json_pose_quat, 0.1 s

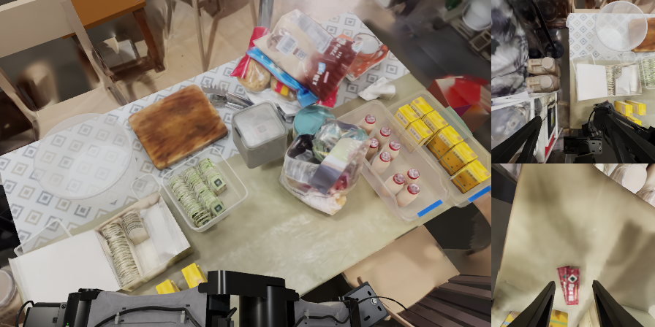R 201 167 42, -3 15 -99, 90 44 4, 55. L 280 291 306, 47 1 -88, 1 -100 -1, 92. Camera 76 -56 828, 38 -21 -90, -48 -88 0
{"right": {"position": [0.201, 0.167, 0.042], "rotation": [0.051, -0.528, -0.846, -0.058], "gripper": 0.055}, "left": {"position": [0.280, 0.291, 0.306], "rotation": [0.004, -0.971, -0.003, -0.241], "gripper": 0.092}}

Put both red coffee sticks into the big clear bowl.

{"right": {"position": [0.199, 0.164, 0.029], "rotation": [0.047, -0.532, -0.844, -0.043]}}
